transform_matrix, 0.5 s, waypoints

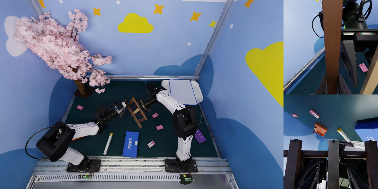R 298 -18 178, -26 78 -57, -72 -54 -43, 48. L 332 30 215, 60 -80 1, -72 -54 -43, 18. Camera -135 -51 894, 63 -1 -78, 0 -100 1
right matrix: 0.642 -0.723 -0.256 0.298 -0.302 -0.544 0.783 -0.018 -0.705 -0.425 -0.567 0.178; gripper: 0.048
left matrix: -0.352 -0.722 0.596 0.332 -0.249 -0.541 -0.803 0.030 0.902 -0.431 0.010 0.215; gripper: 0.018

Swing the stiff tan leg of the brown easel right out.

right matrix: 0.641 -0.724 -0.255 0.298 -0.302 -0.544 0.783 -0.018 -0.706 -0.425 -0.567 0.177; gripper: 0.006
left gripper: 0.000
